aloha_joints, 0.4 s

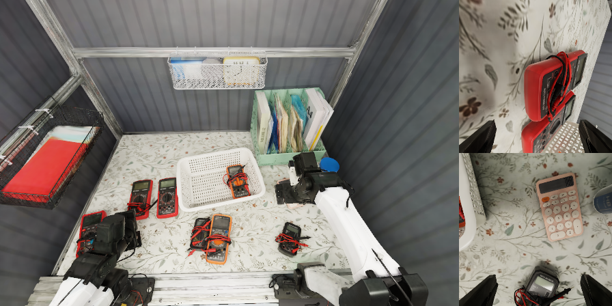R joints 3 70 60 -61 1 3, 263 -292 149, 32 0 -95, 0 -100 0, 87. L joints -9 26 13 -32 -14 -102, 210 309 63, 71 11 -69, 68 11 72, 86. Camera -52 -58 798, 63 -1 -77, -2 -100 0
[-0.157, 0.460, 0.228, -0.550, -0.249, -1.788, 0.99, 0.047, 1.224, 1.050, -1.060, 0.023, 0.058, 1.00]

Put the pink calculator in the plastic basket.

[-0.148, 0.474, 0.266, -0.602, -0.225, -1.768, 1.00, 0.024, 1.214, 1.019, -1.011, 0.006, 0.011, 1.00]
